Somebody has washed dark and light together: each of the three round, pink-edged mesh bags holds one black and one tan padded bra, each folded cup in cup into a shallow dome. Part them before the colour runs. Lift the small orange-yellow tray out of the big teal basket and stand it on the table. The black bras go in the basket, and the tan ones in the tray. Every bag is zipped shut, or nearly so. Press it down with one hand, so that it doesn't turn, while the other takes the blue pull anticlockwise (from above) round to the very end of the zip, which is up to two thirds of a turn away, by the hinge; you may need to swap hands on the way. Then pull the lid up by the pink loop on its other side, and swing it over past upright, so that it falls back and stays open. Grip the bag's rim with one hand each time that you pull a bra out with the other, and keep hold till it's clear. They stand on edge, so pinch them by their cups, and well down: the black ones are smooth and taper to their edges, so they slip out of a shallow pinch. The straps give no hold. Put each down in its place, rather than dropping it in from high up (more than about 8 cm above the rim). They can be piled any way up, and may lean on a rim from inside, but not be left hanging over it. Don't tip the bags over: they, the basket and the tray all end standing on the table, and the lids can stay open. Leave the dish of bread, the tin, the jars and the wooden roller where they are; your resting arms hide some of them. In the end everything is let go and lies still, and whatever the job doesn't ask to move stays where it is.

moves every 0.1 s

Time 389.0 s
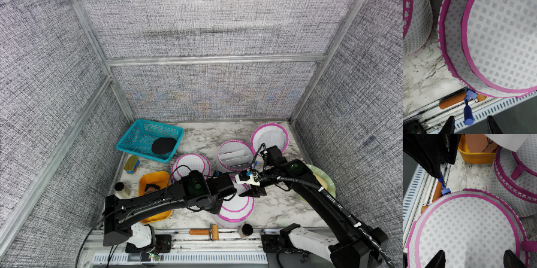C550 R536671320424565496491495600052 L507675307523596515590485459029

R536509513503532487500 L535480528510536461500
R535511519499534486500 L538481531517540462500
R535513522495536486500 L541479533522542463500
R532514527489536485500 L543479535527544466500
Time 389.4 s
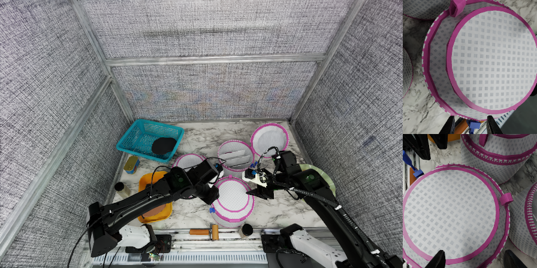C550 R546672323436574519522494597052 L511676317552584513568469433029

R530515529485536484500 L543477536530544467500
R525512532481533484500 L543477537532543469500
R522512534480531483500 L542480537533542471500
R517512533480527484500 L538485535531538475500
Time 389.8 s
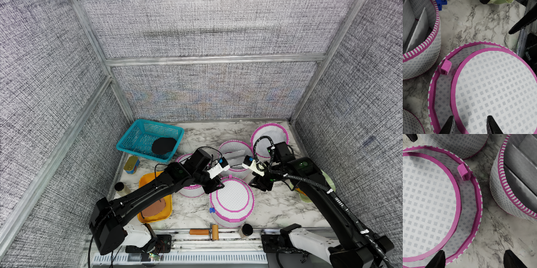C550 R552675333456587520550505587052 L519676330572568509534476409029

R514512529482524485500 L533486531529534477500
R510511525486519488500 L527486526525528480500
R507509522489515490500 L523486523521523482500
R505507513493510493500 L518482515516517485500
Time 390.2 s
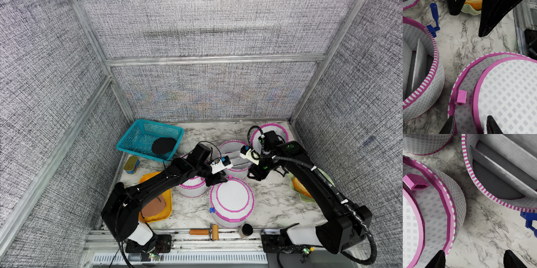C550 R554677342470594514565510575052 L524680337580560502512489401029

R504504507496506495500 L514478510513512487500
R504503501498503497500 L512474506510509488500
R502502501 L510474506509507489500
R501502502 L509476506507506490500
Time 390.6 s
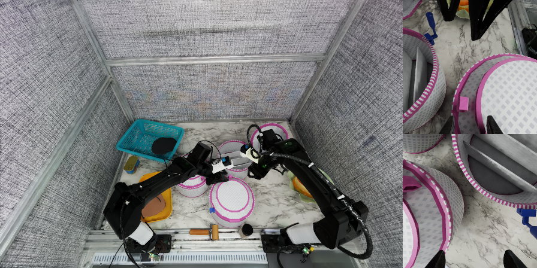C550 R555678342473595513568510573052 L525679338582557501506493400029

R500502503 L508478506506505491500
R500502503 L507481505505504492500
R499502503 L505489502503503495500
R499501502 L503496500501502498500
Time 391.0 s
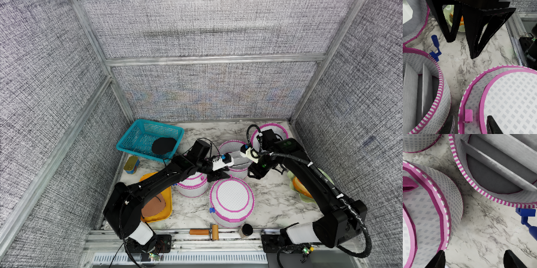C550 R555678343474596512569510572052 L527674339586551500502498400029

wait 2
L499502500
L499502500
L499502500
L499502500
L499502500
L499502500
L499502500
L499502500
L499502500
L499502500
L499502500
L499502500
L499502500
hold
L501503504500499500500
L503504508501498499500
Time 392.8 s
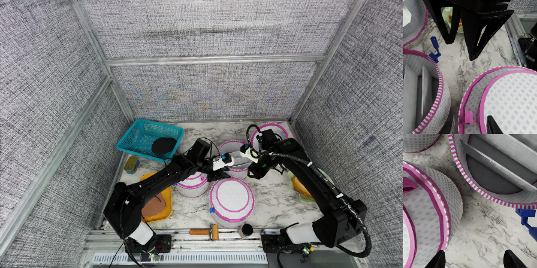C550 R555678343474596512569509572052 L527674339586551500501498400029

L507512509
L511518508502498498500
L511522504
L510524500500499499500
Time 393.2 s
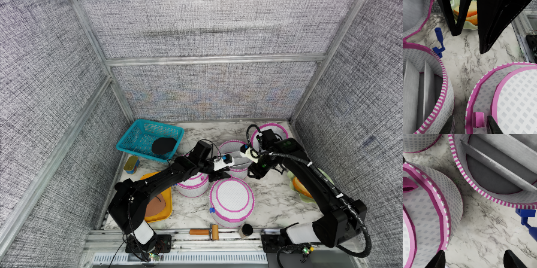C550 R555678343474596512569509572052 L528681342586552502504498400029

L508515499
L508507497
L506502495501501498488
L505501493501501499488
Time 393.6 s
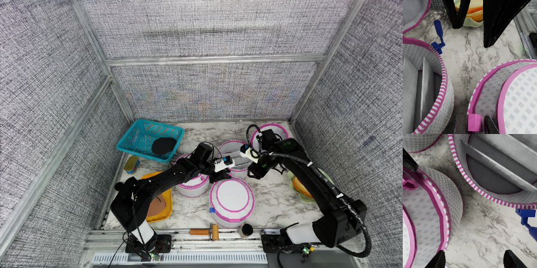C550 R555678343474596512569509572052 L529683343586552502504498400021

L504502494501501499476
L503502494501501500482
L501499494505500501487
L500495495509499503488
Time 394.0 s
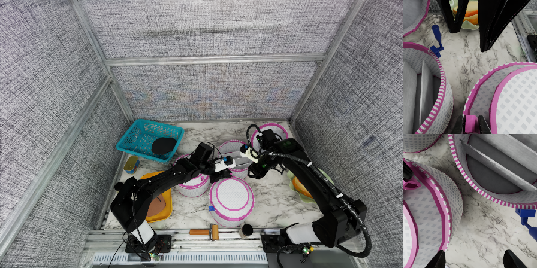C550 R555678343474596512569509572052 L530682342587550502503498400012

L500484493517499503488
L499474492523498503488
L498460488531498502490
L498450484536498501490
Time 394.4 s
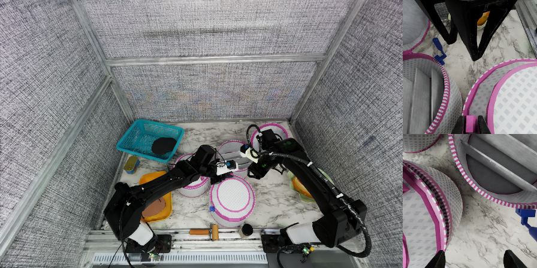C550 R555678343474596512569509572052 L530675339584552513503519402011

L498447478539498500490
L498448476540498501490
L497452472540497501490
L497455469541497501490
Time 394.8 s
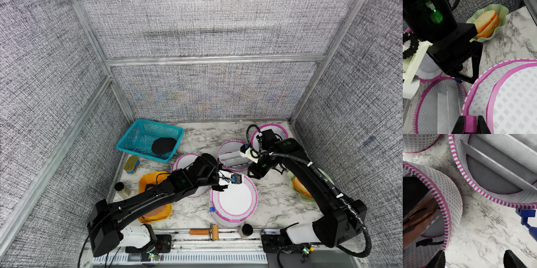C550 R555678343474596512569509572052 L531660329584545531501555417011

L497459465541496500490
L497460463541496499490
L498464460541496498490
L498466458540496498490
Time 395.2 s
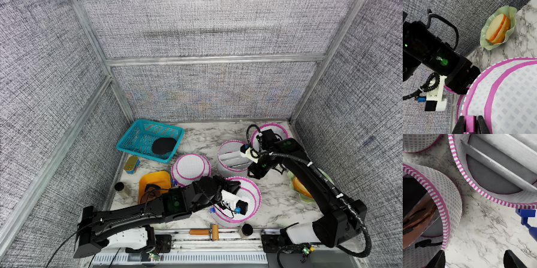C550 R555678343474596512569509572052 L532649314583531546499584445011

L497471455540496497490
L497473453539496496490
L496480452537496495490
L496484452535497495490
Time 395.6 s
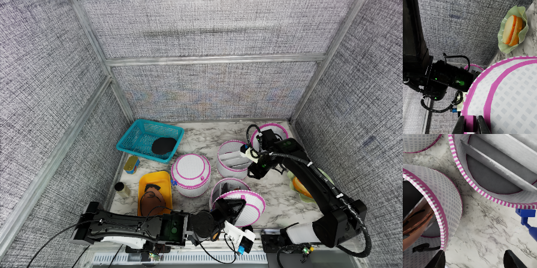C550 R555678343474596512569509572052 L533645296584512552497598482011

L495490456530497495490
L497496460526498496490
L498503468521499497490
L499506473517500498490
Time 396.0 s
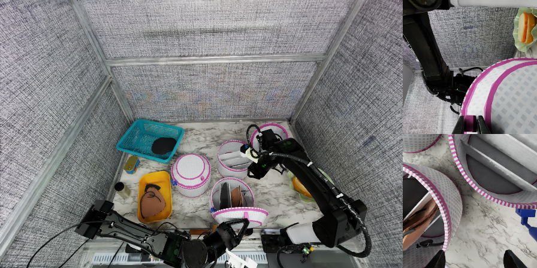C550 R555678343474596512569509572052 L533645283584497553497599510011

L499506482510500499490
L499507488505501499490
L498505494502501499514
L497505497501500499514
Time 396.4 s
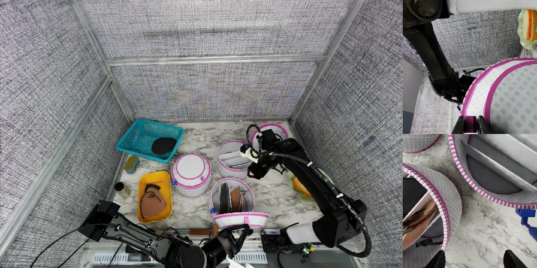C550 R555678343474596512569509572052 L533647281584494554496598517017

L488507491501500501511
L479507486
L472496485500500500500
L469482491500499499500
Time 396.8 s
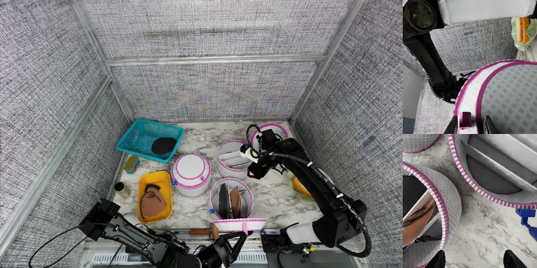C550 R555678343474596512569509572052 L529649276586496551493598519023

L470464495498499497500
L473455495498499496500
L483464496498500496500
L489479499
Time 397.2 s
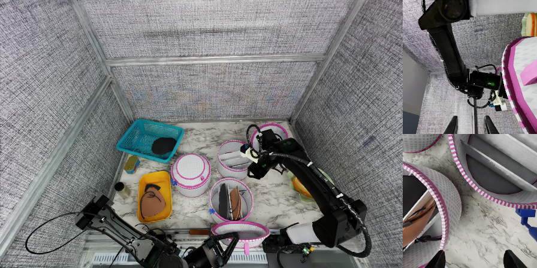C550 R555678343474596512569509572052 L523638274586493551498598517023

L494495501
L496498500
L496496500
L496495499
